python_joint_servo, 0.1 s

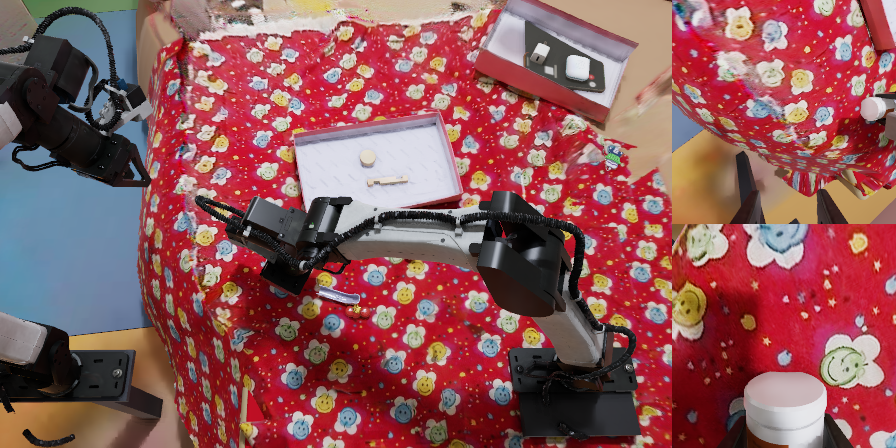R joints 71 127 99 -43 2 6, 167 64 37, 14 30 -94, 91 -42 1, 41. L joints -13 87 77 -73 23 11, 266 280 178, 3 -40 -91, -44 -83 35, 34. Camera -152 -13 894, 43 -2 -90, -1 -100 1
right.servo_j([1.245, 2.209, 1.727, -0.753, 0.040, 0.100])
right.gripper.move(0.041)
left.servo_j([-0.229, 1.520, 1.352, -1.268, 0.393, 0.193])
left.gripper.move(0.034)

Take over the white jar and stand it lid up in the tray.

right.servo_j([1.242, 2.169, 1.771, -0.821, 0.042, 0.098])
right.gripper.move(0.034)
left.servo_j([-0.287, 1.557, 1.402, -1.273, 0.423, 0.130])
left.gripper.move(0.066)
